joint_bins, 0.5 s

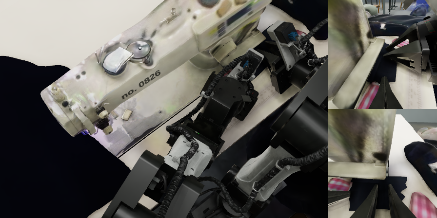R joints -78 104 40 -11 -60 -73, 202 -415 26, 88 5 -48, 6 -100 0, 22. L joints -70 124 61 33 -1 2, 191 -343 24, 31 -81 -50, -94 -34 -4, 0. Camera 29 -13 1005, 20 -15 -97, -61 -79 0

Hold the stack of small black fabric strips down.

128 129 128 129 127 128 60 127 128 129 127 126 128 0
